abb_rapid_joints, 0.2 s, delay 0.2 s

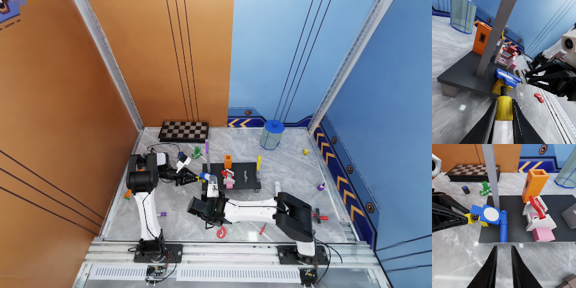R joints 75 114 77 -29 53 61, 245 75 104, 85 2 -53, 3 -100 0, 22. L joints 4 128 76 -80 76 102, 318 168 87, -8 -98 -19, -87 -3 50, 24. Camera -131 52 897, 64 1 -77, 1 -100 -1
T_ROB_R: MoveAbsJ [74.6,113.6,76.9,-28.5,53.4,60.6], vmax, fine, tool0;
T_ROB_R: g_MoveTo 21.6;
T_ROB_L: MoveAbsJ [4.1,127.6,76.0,-80.1,75.7,101.8], vmax, fine, tool0;
T_ROB_L: g_MoveTo 23.7;

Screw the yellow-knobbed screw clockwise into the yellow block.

T_ROB_R: g_MoveTo 20.8;
T_ROB_L: MoveAbsJ [4.8,118.2,67.4,-60.4,74.7,104.3], vmax, fine, tool0;
T_ROB_L: g_MoveTo 16.5;
